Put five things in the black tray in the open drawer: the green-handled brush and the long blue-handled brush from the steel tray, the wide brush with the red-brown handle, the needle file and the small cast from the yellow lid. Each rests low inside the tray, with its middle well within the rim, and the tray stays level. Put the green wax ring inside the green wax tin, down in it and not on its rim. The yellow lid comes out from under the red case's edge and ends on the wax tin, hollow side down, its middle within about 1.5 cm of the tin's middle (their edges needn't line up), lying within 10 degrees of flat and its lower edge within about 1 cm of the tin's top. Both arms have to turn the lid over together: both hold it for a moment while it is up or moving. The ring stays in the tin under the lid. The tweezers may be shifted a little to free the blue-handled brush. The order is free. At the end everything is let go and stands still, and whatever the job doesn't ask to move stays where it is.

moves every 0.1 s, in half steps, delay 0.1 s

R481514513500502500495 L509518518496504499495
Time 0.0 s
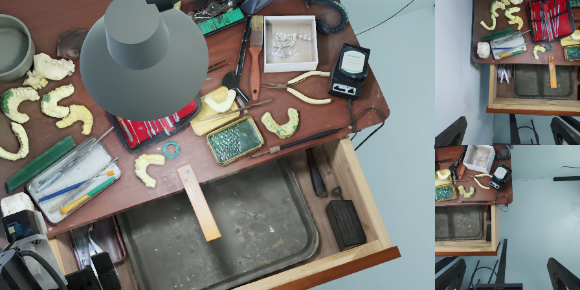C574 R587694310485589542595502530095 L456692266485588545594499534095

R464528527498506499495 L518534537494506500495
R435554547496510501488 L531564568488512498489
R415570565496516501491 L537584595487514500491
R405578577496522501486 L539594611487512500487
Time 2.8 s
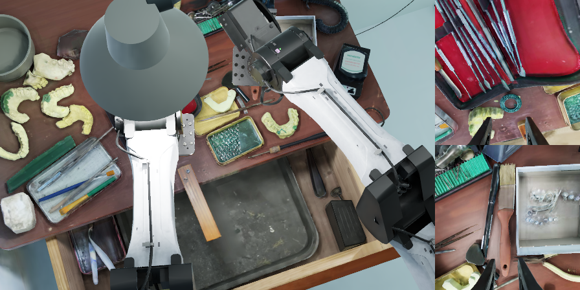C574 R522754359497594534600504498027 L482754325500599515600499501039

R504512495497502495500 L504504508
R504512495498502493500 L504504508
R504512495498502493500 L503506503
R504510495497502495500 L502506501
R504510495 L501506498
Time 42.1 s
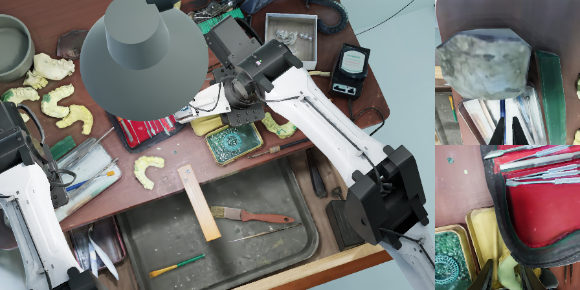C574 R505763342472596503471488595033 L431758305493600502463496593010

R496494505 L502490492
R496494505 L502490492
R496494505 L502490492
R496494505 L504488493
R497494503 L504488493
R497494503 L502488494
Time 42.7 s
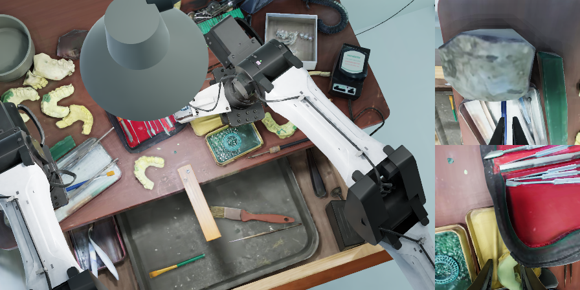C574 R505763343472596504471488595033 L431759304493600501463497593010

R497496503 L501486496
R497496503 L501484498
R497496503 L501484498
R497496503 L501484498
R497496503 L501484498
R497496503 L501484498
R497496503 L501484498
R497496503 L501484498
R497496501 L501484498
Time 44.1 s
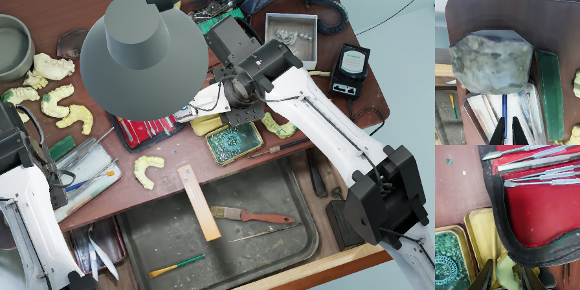C574 R505763343472596504471487595033 L431756304493600502462495592010

R499496502 L501504498
R499496502 L501506498
R497496501 L504520495495502496500
R499496502 L505532491491502495500
L507538492489502495500
L507544492489502495500
L505550491489502495500
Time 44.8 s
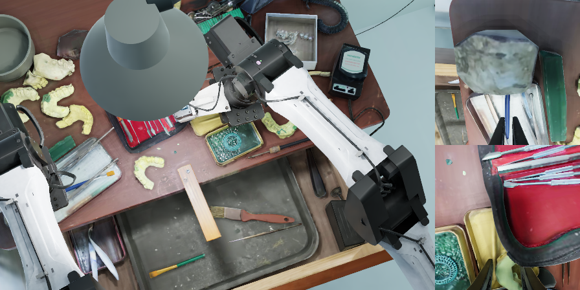C574 R505762343472596504471487595033 L432757303493600501462497592010

L505554491487502494500
L507560492488502492500
L507558492487502494500
L507554492487502494500
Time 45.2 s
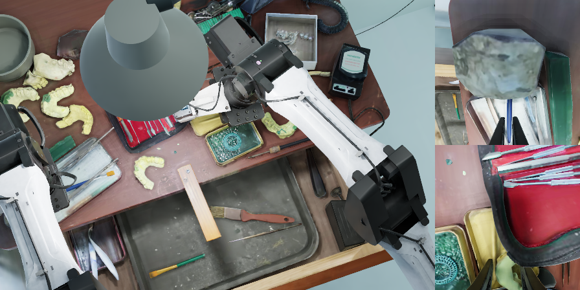C574 R505762343472596504471487595033 L432759303495600499462499593010

L507552490489502495500
L507552490487502494500
L508554488487502494500
L505548491489502495500
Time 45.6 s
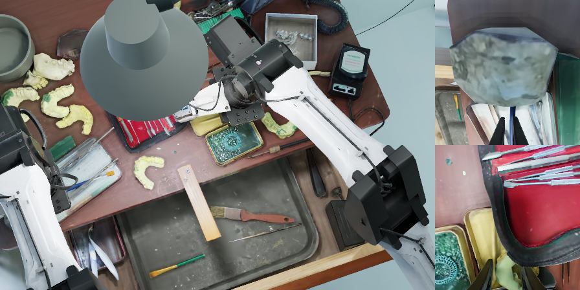C574 R505762343472596504471487595033 L432761302495600497462501593010

L504544493491502495500
L506542494491502495500
L506542494491502495500
L504542493491502495500
L504542493491502495500
L504542493491502495500
L504542493491502495500
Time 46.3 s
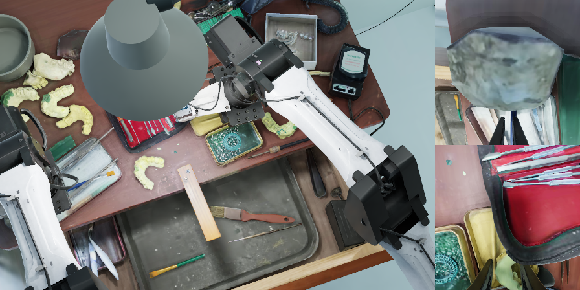C574 R505762343471596504471487595033 L432761302496600497462501593010

L504542493491502495500
L504538493493500496500
L504536495493500496500
L502508501498500499500
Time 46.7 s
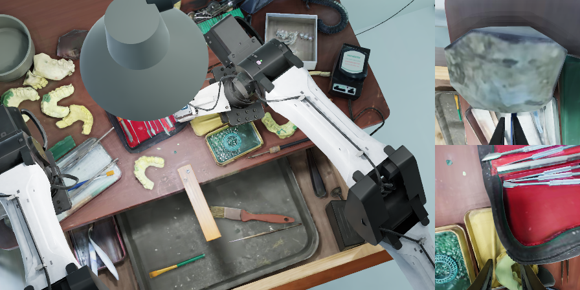C574 R505762343471596504471487595033 L432761302496600497462501593010

L498478506505502504500
L497458510511502505500
L495440511514502509500
L495438511514500509500
L494438513514500509500
L493456517513500506509
L493474517511502505509
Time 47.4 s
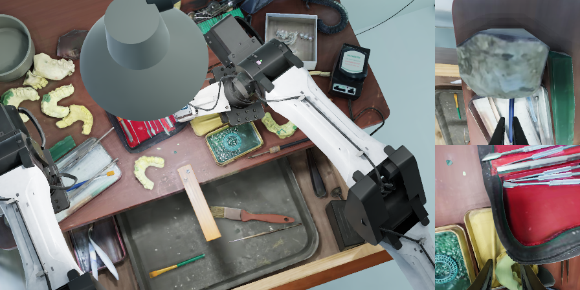C574 R505762343471596504471487595033 L432758303494600500462498593016

L490480520511502505505
L490486518509502505500
L493492517507500504500
L494498513505500504500
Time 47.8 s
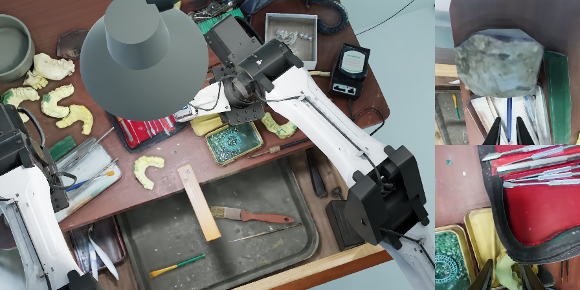C574 R505762343471596504471487595033 L432758303494600501462497592019

L495500511
L495500511
L497500510
L498500508
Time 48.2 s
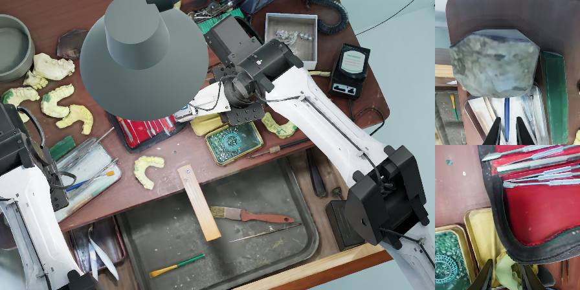C574 R505762343471596504471487595033 L431758304493600502462496592019

L498500508
L498500506
L498500508
L498500506
L498500508
L498500508
L498500508
L498498508
L498500508
L498500506
L498500506
L498500506
L499500504
L499500504
L499500504
L499500504
L499500504
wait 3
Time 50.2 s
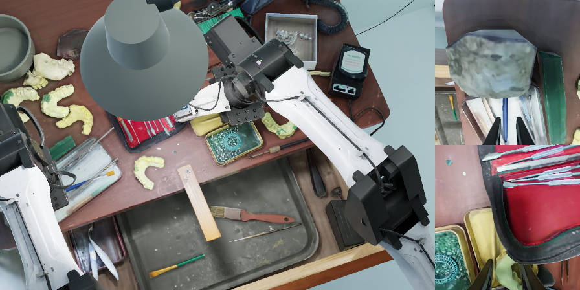C574 R505762343471596504471487595033 L431758304493600502462495592019

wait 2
L503508499498502499500
L503518499497502497500
L503526497495500496500
L503534497493500496500
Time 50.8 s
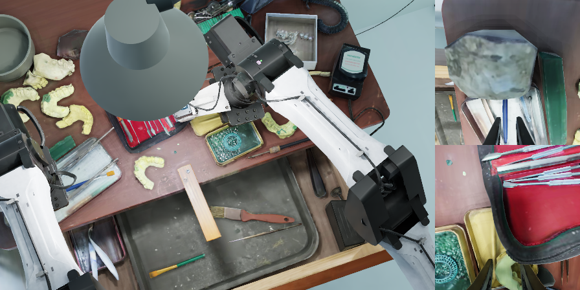C574 R505762343471596504471487595033 L431758304493600502462495592019

L503530497493500496500
L503528497495500496500
L503522499495500496500
L503520499
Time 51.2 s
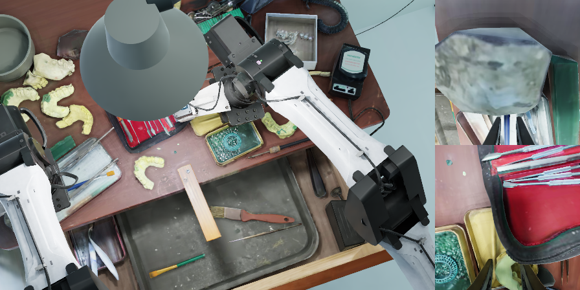C574 R505762343471596504471487595033 L431762304494600500462498593019

L503522497495502496500
L503522497495502496500
L503524497495500496500
L503526497495500496500
L503526497495500496500
L503526497495500496500
L503526497495500496500
L503526497495500496500
L503524497495500496500
L503524497495500496500
L503524497495502496500
L503524497495502496500
R500500500500500500495 L503524497495500496495
R500500500500500500495 L503524497495500496495
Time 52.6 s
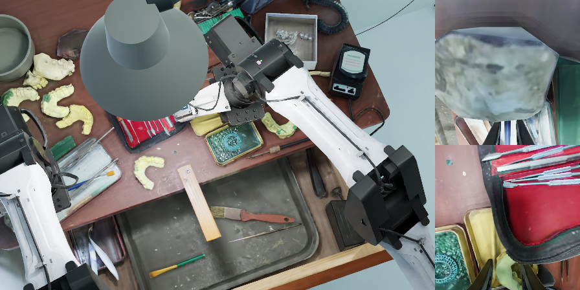C574 R505762343471596504471487595030 L432763303495600498462500593016

R500500500500500500492 L503524497495500496492
R500500500500500500492 L503524497495500496494
R500500500500500500492 L503524499497500497495
R498500499500500500492 L503524499497500497495
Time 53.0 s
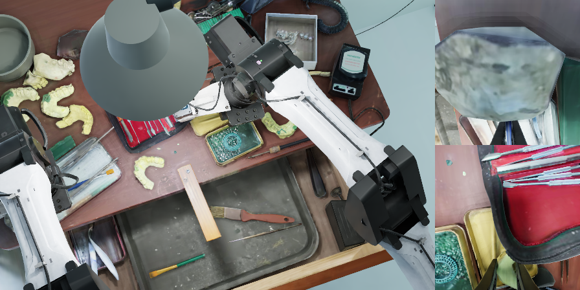C574 R505762343471596504471487595023 L432763303495600498462500593007

R500500500500500500495 L503524499497502497495
R500500500500500500495 L503524499497502497495
R500500500500500500506 L503524499497500497495
L503524499497500497495
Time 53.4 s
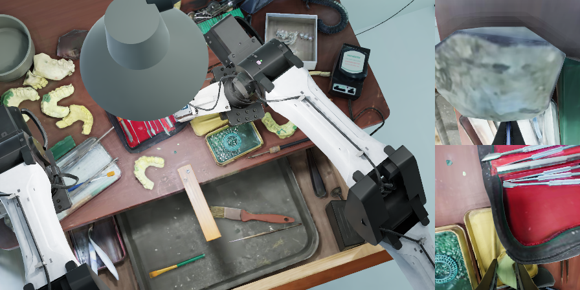C574 R505762343471596504471487595022 L432763303495600498462500592006

R497490501502500501500 L499508502500492500506
R497480501503500503500 L496490507504484501500
R497450503508500507500 L493486508506476502500
R496422505513500511500 L490480512505472504500
R497432503510500507500 L489480513507478504500
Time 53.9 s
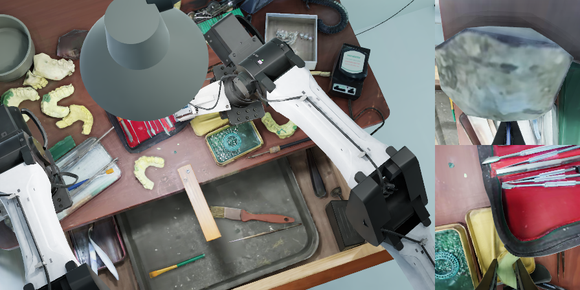C574 R505755343469595508471483594022 L431762304494600498454499589006

R506432500512500510500 L488474513507484504500
R514440494510500507500 L489472509505488504500
R521450488508500507500 L488458511508492507500
R516450495510500507500 L488446511510494507500
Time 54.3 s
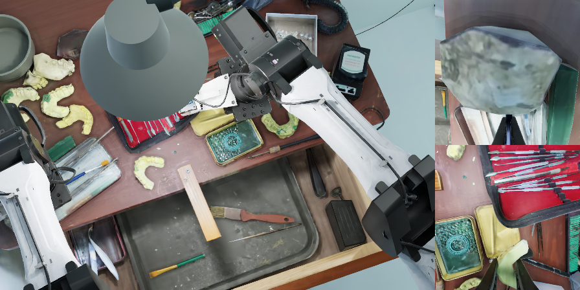C574 R507746342466593512472478593022 L430761305493600500450496586006

R506470500506500506500 L491434508512496510500
R501494503 L491418510515496511500
R499512502 L490410512517496512500
R498516499 L492404512517498512500
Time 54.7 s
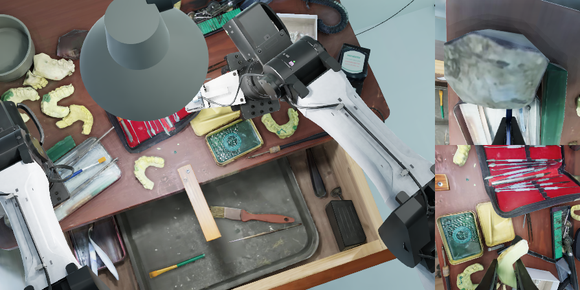C574 R508740342463591516473473593022 L430758306491600502449494586006

R499516497 L495408509517498512500
R499516497 L498416508515498511500
R499516497 L498422506514498509500
R499516497 L499430504512498508500
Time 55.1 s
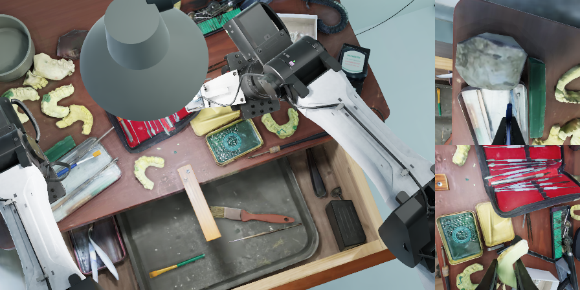C574 R508740342463591516473473593022 L429752306488599506448489585006

R499516497 L499438502510500507500
R499514497 L499436504512500508500
R498512499 L499432504514500509500
R500510500 L499430502514500509500
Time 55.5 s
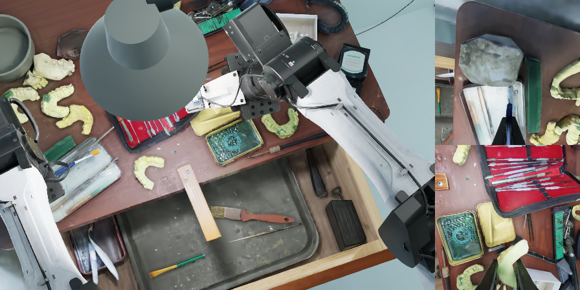C574 R508741342463591516473473593022 L429749306487599507448487585006

R500508500 L499438502512500508500
R500510500 L500448500508500507500
R500510500 L503456499507500504500
R501510498 L503458499507500504500
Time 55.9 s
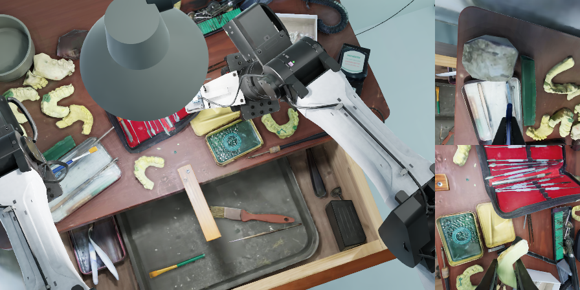C574 R508741342463591516473473593022 L428747306486599509449485584006

R501510498 L502458501507500504500
R501508498 L502458501507500504500
R500506500 L502458501507500504500
R500506500 L501458503509500505500
R500506500 L501458503509500505500
R500506500 L501460503507500504500
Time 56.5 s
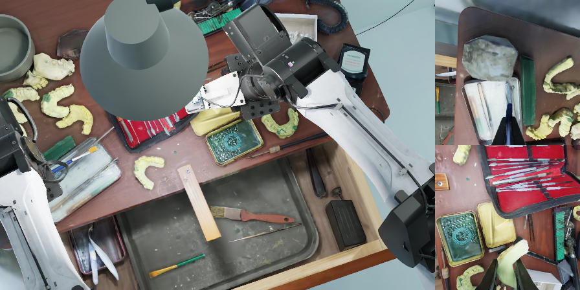C574 R508741342463592515473474593022 L428746307485598509449484584006

R500506500 L502466501505500504500
R500506500 L502470501
R500504500 L501470503505500504500
R500504500 L501470503505500504500
R500504500 L501470503505500504500
R500504500 L501470503508500502500
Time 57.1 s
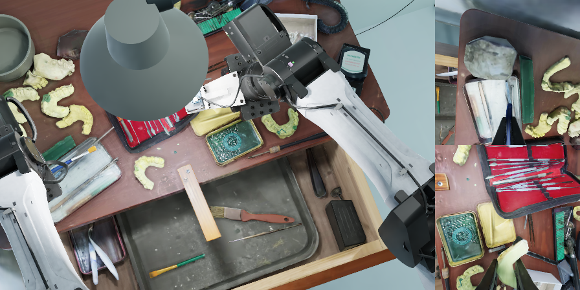C574 R508741342463592515473474593022 L428746306485598509449484584006

R500504500 L501472504508500502500
R500504500 L501472504506500502500
R500504500 L501478503
R500504500 L501480503
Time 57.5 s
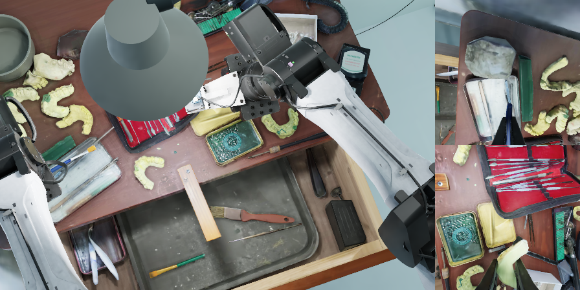C574 R508741342463592515473474593022 L428745306485598510449484584006

R500504500 L501478504
R500504500 L501478504506500502500
R500504500 L500478506506500502500
L500478506506500502500
L500478506506500502500
R517506478499502497500 L516480484506502500500
R534510458499504497500 L532482464506504500500
R565510420497508495500 L561488427506510495500
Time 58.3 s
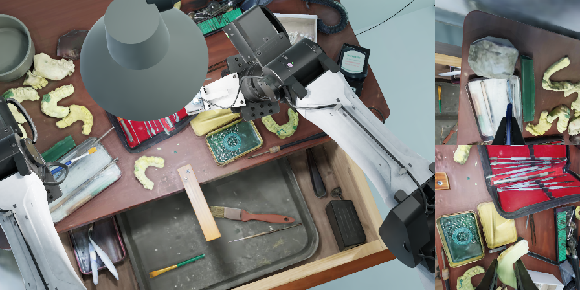C574 R510747339465593512472478594022 L430745302485599508449485584006

R578480405504510499500 L578492411506514494500
R580456404511514504500 L589502409509518490500
R581454410513516506500 L594512414511520491500
R580482412511518504500 L594540427512522489500
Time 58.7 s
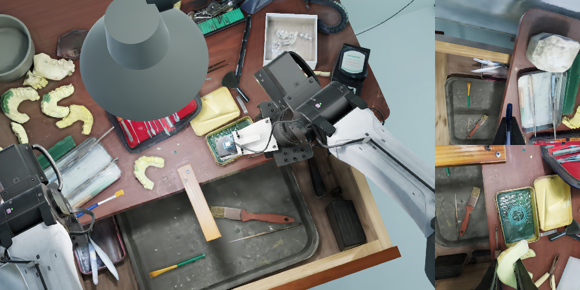C574 R526747319469595508475484596022 L444745283490599508452488587006

R582510406507518498500 L596564440510522488500
R567552418504520495500 L587594469509520490500
R549580431504520495500 L580614492511516493500
R513610464505518497500 L567628521513512493500
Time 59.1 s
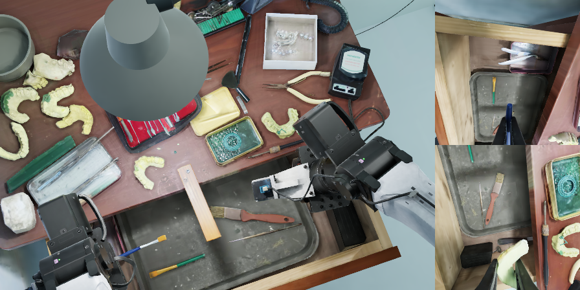C574 R539755302474596507482488598022 L460758271496600507461492592006

R490626491509516499500 L557632539514508494500
R466632521512514502500 L551640552514504496500
R456640532511512504500 L552646550512500495500
R453632538513508504500 L552636548511498497500
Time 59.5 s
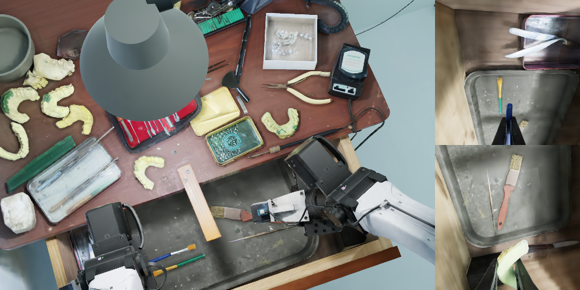C574 R538782299478597505487492599022 L470782274499600507466493594006

R451622537515506507500 L548628547513496498500
R456590534517504507500 L537600541513496498500
R460562534516504509500 L528578532511496499500
R462534534516504509500 L520556523509494499500
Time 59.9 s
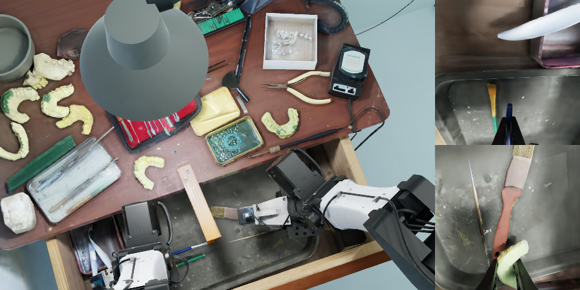C574 R535798300479597506487491599022 L476797278499599510466490594006

R467524532515504507500 L518548516507496498500
R476516522511504504514 L514536509504498499514
R488510513508504500513 L510528503503498499508
R503466503506504500508 L494488494
